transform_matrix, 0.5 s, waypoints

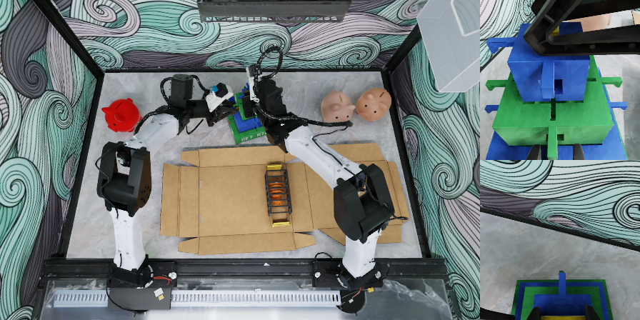R 532 -25 182, 83 28 -48, 31 -95 -1, 30. L 511 38 115, 29 -87 -40, -95 -32 0, 21. Camera 39 10 893, 35 0 -94, 0 -100 0
right matrix: 0.456 0.311 0.834 0.532 0.142 -0.950 0.277 -0.025 0.878 -0.008 -0.478 0.182; gripper: 0.030
left matrix: 0.124 -0.949 0.290 0.511 -0.384 -0.316 -0.868 0.038 0.915 -0.004 -0.403 0.115; gripper: 0.021

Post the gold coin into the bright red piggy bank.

right matrix: 0.459 0.308 0.834 0.532 0.141 -0.951 0.273 -0.026 0.877 -0.008 -0.480 0.182; gripper: 0.000
left matrix: 0.141 -0.947 0.289 0.514 -0.389 -0.321 -0.864 0.037 0.910 0.010 -0.413 0.102; gripper: 0.020
